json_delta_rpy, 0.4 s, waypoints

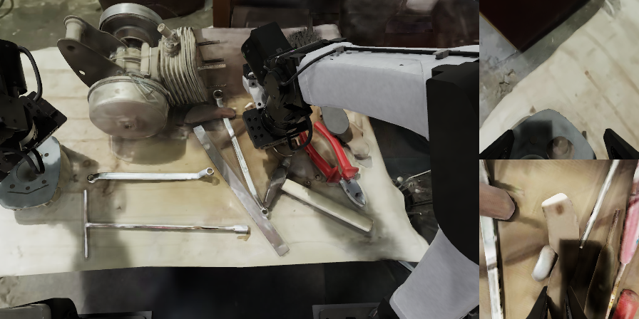R 336 -73 14, 19 8 -98, 34 -94 -1, 19. L 315 355 61, 34 45 -83, 80 -59 0, 92. Camera 22 2 569, 43 -3 -90, -4 -100 2

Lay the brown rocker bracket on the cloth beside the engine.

{"right": {"position": {"x": -10.6, "y": -5.4, "z": 32.5}, "rotation": {"roll": 0.1, "pitch": 0.2, "yaw": -0.4}, "grip": 0.00}, "left": {"position": {"x": -11.1, "y": -45.4, "z": 86.4}, "rotation": {"roll": -12.1, "pitch": -8.8, "yaw": -3.5}, "grip": 0.98}}
